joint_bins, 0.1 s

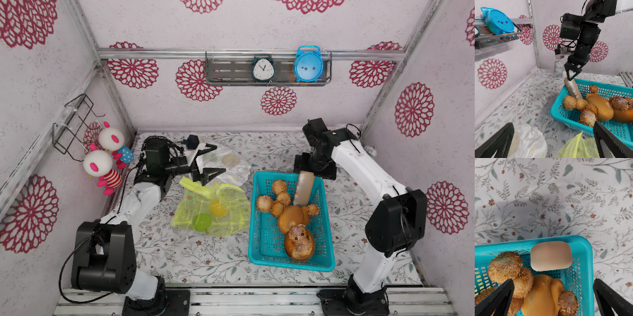R joints 17 105 97 -70 6 30, 378 -208 174, 25 -4 -97, -22 -98 -1, 89. L joints -5 86 55 15 66 16, 363 120 280, 31 -94 -11, -95 -31 -6, 91. Camera -127 61 885, 63 -1 -78, -1 -100 0

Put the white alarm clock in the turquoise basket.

124 131 131 128 130 132 247 128 128 128 128 128 128 254
